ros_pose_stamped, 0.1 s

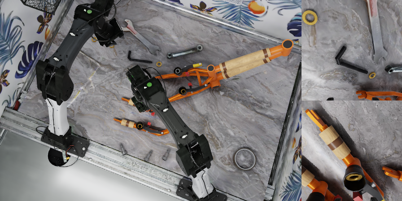R 259 35 114, 5 7 -100, 81 -59 0, 32. L 459 234 147, 22 -30 -93, 71 -60 36, 39. Camera 15 -73 1181, 23 8 -97, 35 -94 0
right_pose: {position: {x: 0.2588, y: 0.0349, z: 0.1143}, orientation: {x: -0.890, y: -0.454, z: -0.039, w: 0.018}}
right_gripper: {position: 0.0316}
left_pose: {position: {x: 0.4592, y: 0.2343, z: 0.1467}, orientation: {x: 0.894, y: 0.406, z: 0.040, w: 0.184}}
left_gripper: {position: 0.0393}

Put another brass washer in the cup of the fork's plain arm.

right_pose: {position: {x: 0.2588, y: 0.0360, z: 0.1204}, orientation: {x: -0.890, y: -0.454, z: -0.043, w: 0.022}}
right_gripper: {position: 0.0307}
left_pose: {position: {x: 0.4642, y: 0.2714, z: 0.1135}, orientation: {x: 0.932, y: 0.357, z: 0.048, w: 0.048}}
left_gripper: {position: 0.0397}
